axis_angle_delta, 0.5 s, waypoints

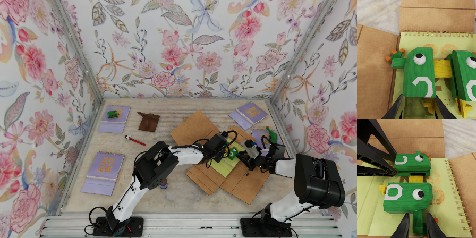R 321 -259 37, 58 62 -52, 72 -69 -1, 21. L 352 -153 34, 51 -48 -71, -67 -74 2, 35. Camera -136 65 878, 64 -1 -77, 0 -100 1

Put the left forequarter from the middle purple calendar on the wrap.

right position: 0.1 0.0 0.1; rotation: -0.21 0.26 0.94 0.4; gripper: 2.1
left position: -0.2 0.2 0.0; rotation: 0.45 0.86 -0.25 0.8; gripper: 0.0
